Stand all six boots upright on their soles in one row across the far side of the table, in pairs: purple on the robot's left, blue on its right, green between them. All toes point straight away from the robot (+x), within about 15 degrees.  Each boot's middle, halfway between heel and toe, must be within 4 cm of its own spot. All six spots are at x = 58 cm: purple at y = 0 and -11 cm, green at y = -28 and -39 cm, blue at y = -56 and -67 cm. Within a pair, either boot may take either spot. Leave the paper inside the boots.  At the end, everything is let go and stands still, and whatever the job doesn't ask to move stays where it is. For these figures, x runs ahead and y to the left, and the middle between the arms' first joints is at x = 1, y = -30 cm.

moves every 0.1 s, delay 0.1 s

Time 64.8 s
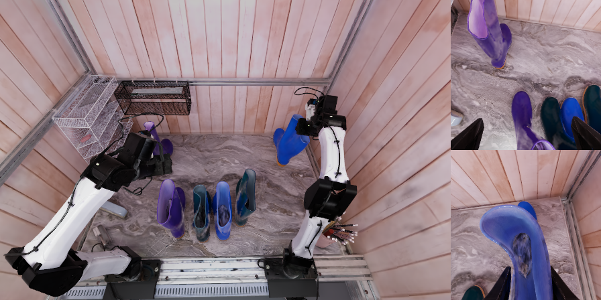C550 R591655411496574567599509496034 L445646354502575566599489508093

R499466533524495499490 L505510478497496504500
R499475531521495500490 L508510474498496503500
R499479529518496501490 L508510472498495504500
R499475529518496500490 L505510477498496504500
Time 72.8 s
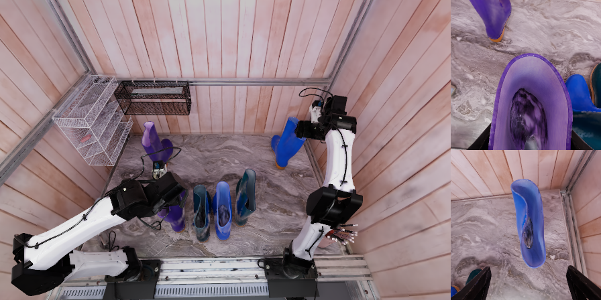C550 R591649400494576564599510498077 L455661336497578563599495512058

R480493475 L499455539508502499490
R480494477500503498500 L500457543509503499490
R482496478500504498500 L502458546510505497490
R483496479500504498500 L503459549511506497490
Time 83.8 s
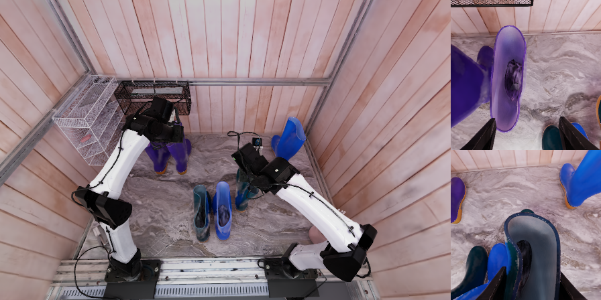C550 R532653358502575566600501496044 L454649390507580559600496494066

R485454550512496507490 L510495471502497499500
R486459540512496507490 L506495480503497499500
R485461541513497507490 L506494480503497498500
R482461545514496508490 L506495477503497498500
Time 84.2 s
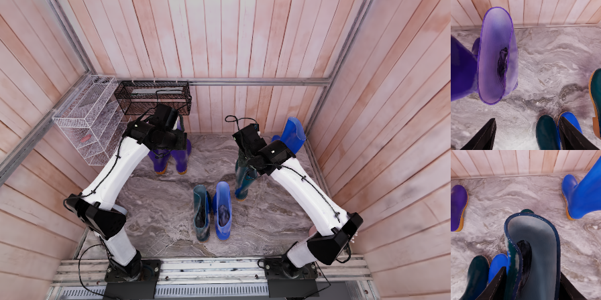C550 R530649367500576565600501499044 L458649383508580559600495494066

R480459554515497509490 L508496472503497498500
R483460546515498509490 L507495477503498499500
R482459548516498509490 L506494478503497498500
R481457549517497509490 L505496477503496499500
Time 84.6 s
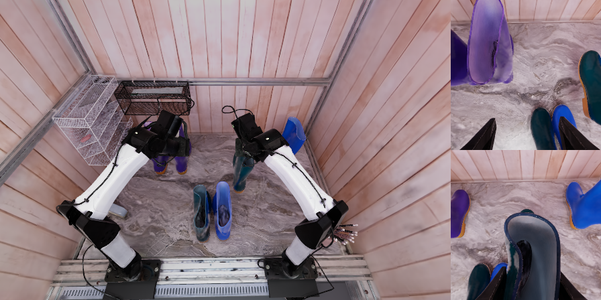C550 R527648379499576565600500502044 L462648375509580560600493494066

R480456556517497509490 L507500472502496499500
R484459545517498509490 L505499478502497499500
R484462545517498509490 L503498477502497499500
R484462546517497509490 L503499475501496499500
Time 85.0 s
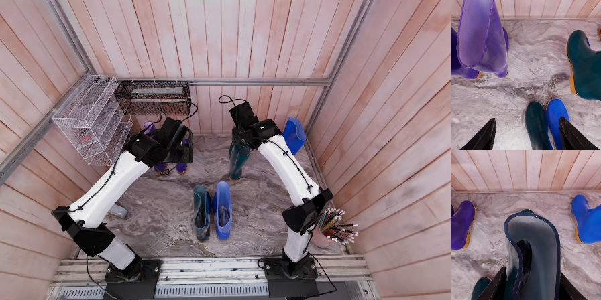C550 R524647390496574567600502504044 L466649368510579560599492493066

R482459552518497509490 L505501470501496499500
R481461558520497510490 L509501464501497499500
R482463557521497510490 L507502462501496499500
R483463548520497510490 L503502468500496500500
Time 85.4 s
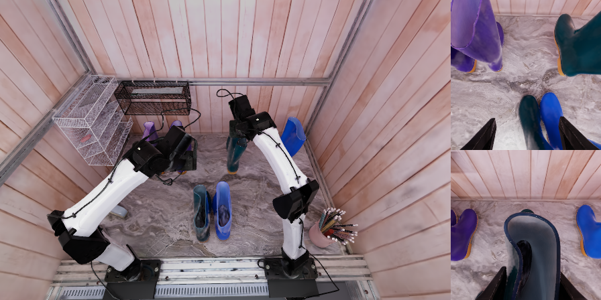C550 R521648403494573568600503506044 L472648358512578561599490493066

R483466546521498510490 L503503467500495500500
R482468545522498511490 L504504465500494500500
R484465539522498511490 L501505470500495501500
R485470536520499510490 L501504468501495501500
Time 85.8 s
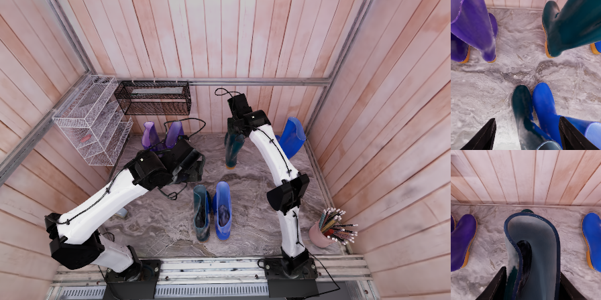C550 R519652411492571569600503508044 L477649348514578560599488493066

R486477533517499509490 L501505467501494501500
R487477528516499508490 L497504473501494501500
R487486526513499507490 L501505469501495501500
R488492525512500506490 L500505468501494501500
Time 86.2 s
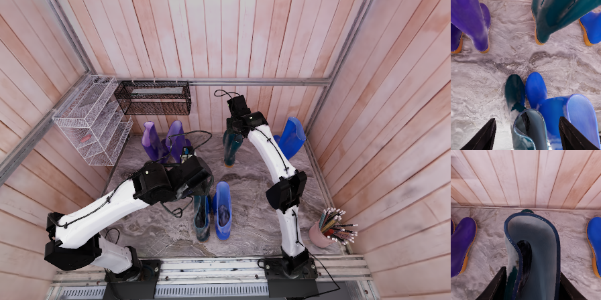C550 R518657414491572569599503510044 L483649337515579560599486493066

R488486525513500507490 L497505474501494501500
R488491526512500506490 L499506472501495501500
R488491526511500506490 L499506476502494501500
R488491527511500506490 L499507476502494502500
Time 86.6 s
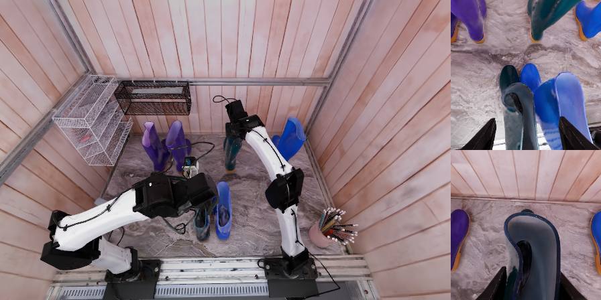C550 R517665415493575565600501510044 L486650327516578560599484495066

R491489520509500505490 L500509479502495503500
R493485514508500504490 L497511487502495503500
R495486509506500503490 L496509492502495503500
R497489507505500503490 L494509494502496503500
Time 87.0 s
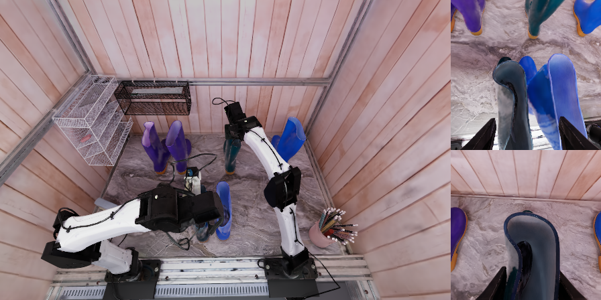C550 R517668416493576565600501510044 L489651321516578560598482496066

R497491505504500502490 L494509495502497504500
R498493503502500502490 L494510495502497505500
R499495501501500501490 L494510496502498505500
R500497499500500500490 L495511496503498506500
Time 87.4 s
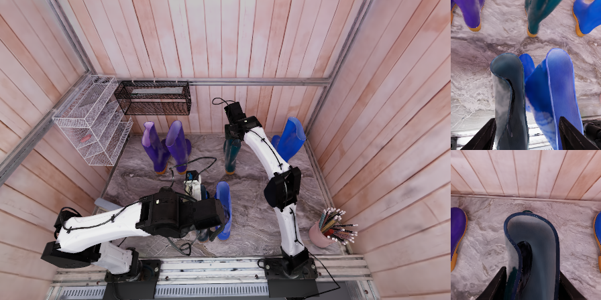C550 R517668416493576565600501510044 L490652318517578560598480498066

R501498498499500500490 L494510496503498506500
R501498498 L493509498503498506500
R500498498 L492508501502498506500
R500498498 L491507503502499506500
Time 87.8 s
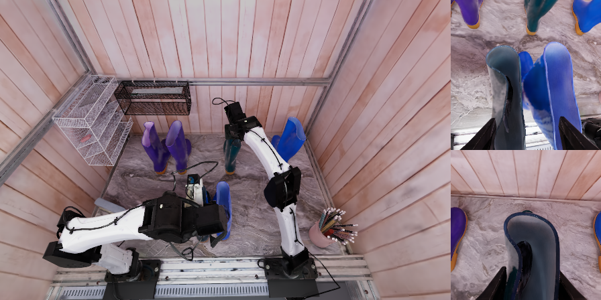C550 R517668416493576565600501510044 L491653316517578560598480498066

R501498498 L491507503503499506500
R501498498 L491506503503499506500
R500498498 L491506503502499506500
R500498498 L493504502502499504500
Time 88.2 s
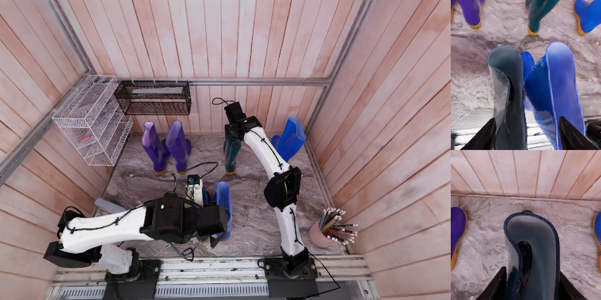C550 R517668416493576564599501510044 L490654316515578561598482499066

R500498499 L495503502502499503500
R500498500 L497502501
R499498501
R499498503
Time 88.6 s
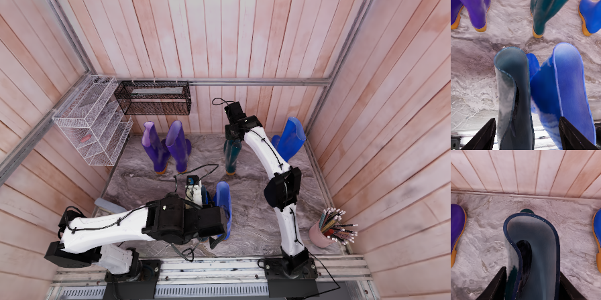C550 R517668415493577563599500510044 L489655317512577562599485499066

R499498503
R499498503
R499498502
R499498502
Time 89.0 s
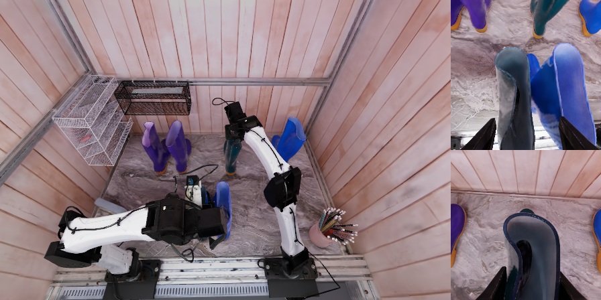C550 R517668415494577563599500510043 L489655317512577563599485499066

R499498502501500501535
R499498502501500501535
R499498502501500501530
R499502501
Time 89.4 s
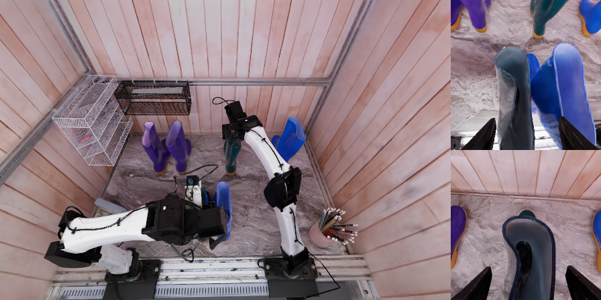C550 R517667415493577564599500510076 L489655317512577563599485499066

R499503501
R499503500
R499504500
R500490495501500501500 L500508503499501502500
R500476491503500502500 L500517506499501504500
R501466487504500502500 L500523508499501505500
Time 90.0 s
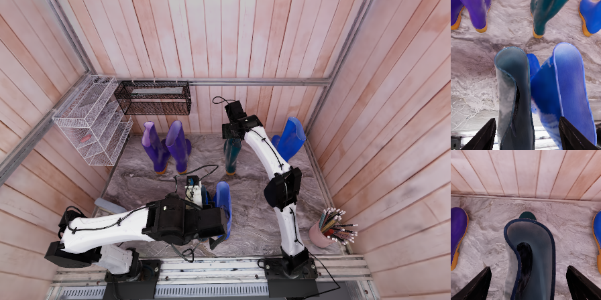C550 R517666416493576565600501510077 L488656317511577563599487499066

R502463487504500502500 L501519507499502504500
R503464480 L502515508
R503470475500500500500 L502513507499501501500
R503476472 L501513506499501502500
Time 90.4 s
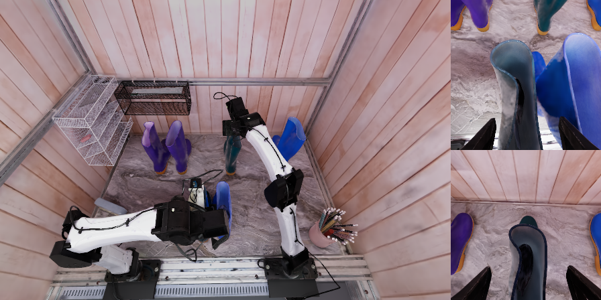C550 R518659414491574567600503509077 L489662319508578563600492498066

R502480474498499498500 L501510506
R502483476498500497500 L501509505498501501500
R503482478 L500509505
R503482480499500498500 L500509504498501502500
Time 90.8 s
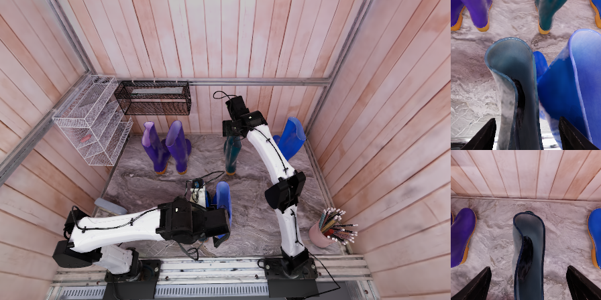C550 R517656410491575565599503510077 L488664320506578563600493498066

R503486481 L500509503
R504485482 L501509503
R503487483499500497500 L500510503
R503487485 L500508503
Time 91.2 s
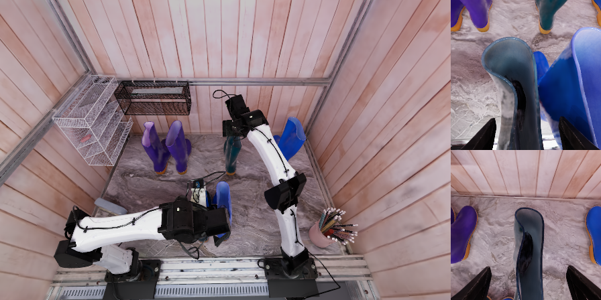C550 R518654407492577564599502510077 L488666321506578563600495497066

R502487487 L500506502
R502495490 L501504501
R502498491 L500504501
R502497492 L500504501
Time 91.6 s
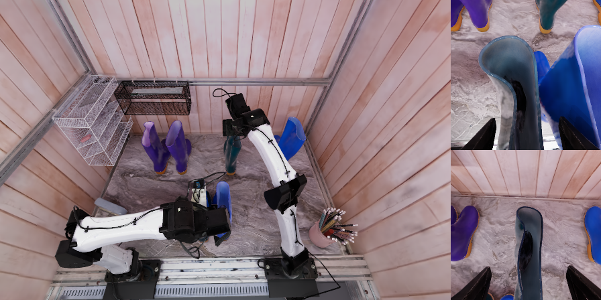C550 R518652406492576565599503510077 L488667321506578563600495497066

R502497492 L500504501
R501496493 L500502500
R501495496
R502495497
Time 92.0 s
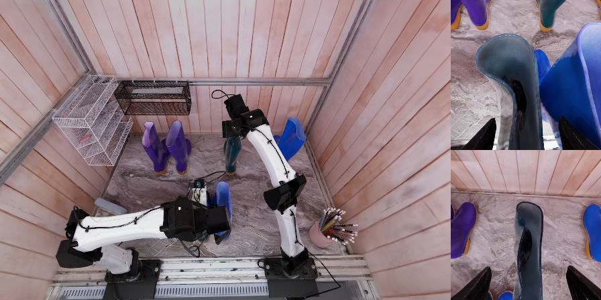C550 R518652404493577563599500510077 L488668321506579561600495497066

R502494498
R502495499
R501497499
hold
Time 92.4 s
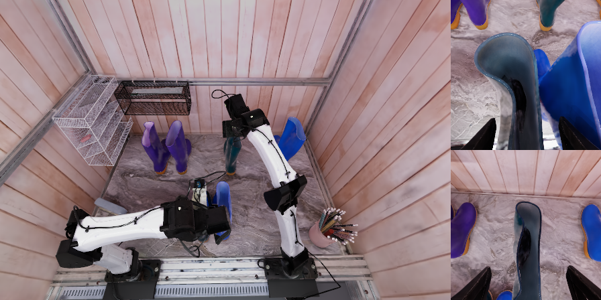C550 R518651403494576564600500510077 L488668321506579561600495497066

hold
R500503501
R499504502
R499503502
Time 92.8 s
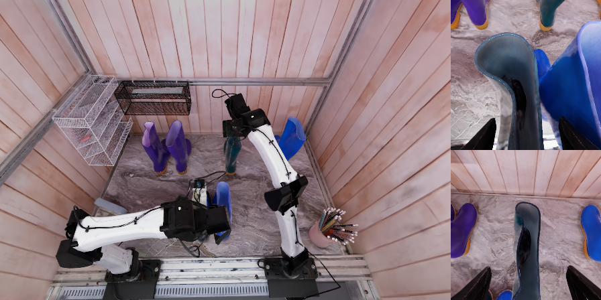C550 R518650403493576564600500510077 L488668321506579561600495497066

R499502502
R499502502
R499502502
R499502502
R499502502500500500516 L500500500500500501460
R499502501500500500516 L500500500500500500460
R499502501500500500509 L500500500500500500460
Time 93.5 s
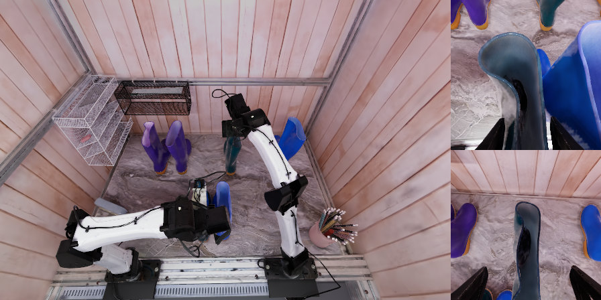C550 R518650403493576564600500510088 L488668321505579561600496497043

R499502502 L503500500500500499461
R499502501 L503500500500500499461
R500502501 L503500500500500499461
R500502501 L504488505505500496490
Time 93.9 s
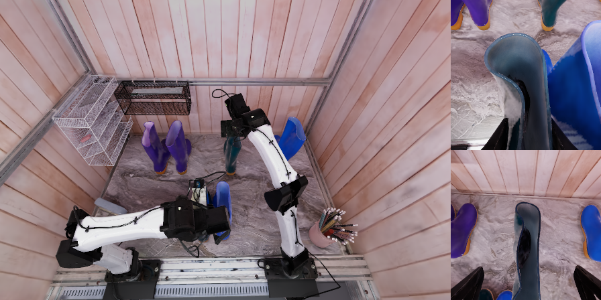C550 R518650403493576565600500510093 L488668321504579561600497497039

R500502501 L505476511510499494490
R504496492501500502500 L500464516512498495490
R507492485503500503500 L495451522514497497490
R508487483504500504500 L494448523514497497490
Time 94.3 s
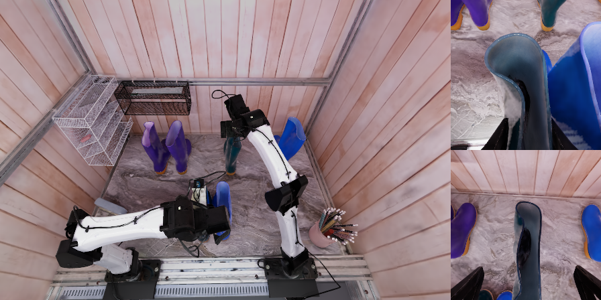C550 R518653403494578563600499510093 L488667322505579561600496497039

R508475481507500506500 L490446531516497498490
R507473481508500507500 L486447538518497499490
R508483478505499506500 L484448543520496500490
R507489478503499505500 L484448548520496500490
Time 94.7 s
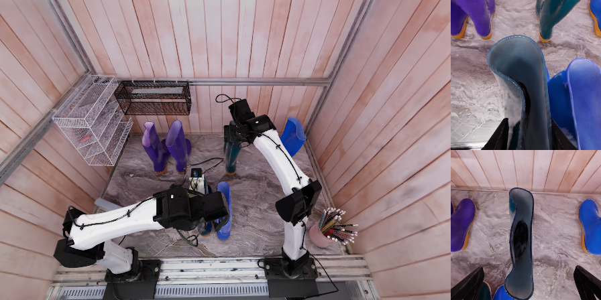C550 R522651396493576565600501509093 L487658327506577563600493499039

R505491478503499505500 L487449551521497500490
R505492477502499505500 L490449554521497498490
R502491483502499505500 L495455542519498498490
R501490482502499505500 L499456543519498497490
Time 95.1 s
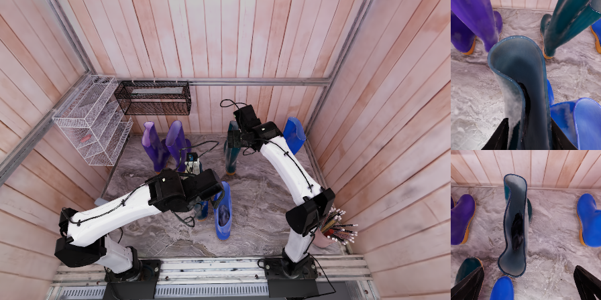C550 R525651390492576565600503509093 L483652339503574568600494501039

R500492480502499504500 L502456546518499496490
R501496474500498504500 L503454554517498494490
R500494479501498503500 L502456544516498493490
R500492479501499504500 L506456543516499492490
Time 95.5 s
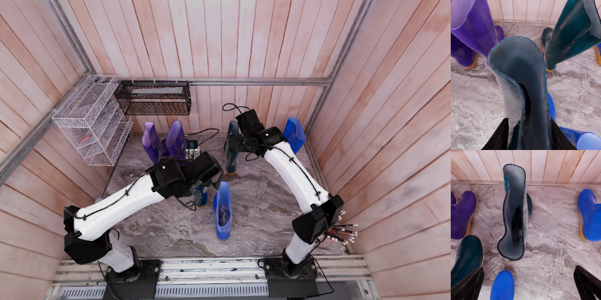C550 R526652383490576565599505510093 L482648353501570571600496503039

R500494478501499504500 L508457543515501492490
R500497474500499503500 L510456550515501491490
R500495479 L508457543515500491490
R500493479 L507455543516500491490
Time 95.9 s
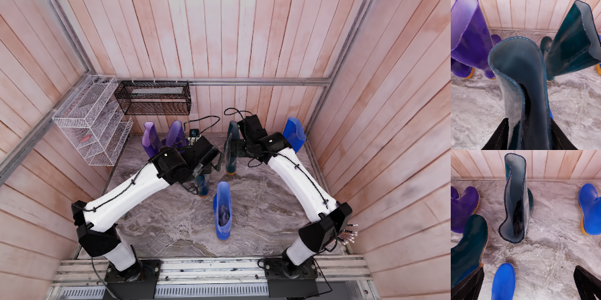C550 R527652378489576564599506510093 L483647362503570571600495501039

R500496477 L508453544516500491490
R501499473499501502500 L509450551517500490490
R501497479 L508452543517499491490
R502496479 L507452543518500491490
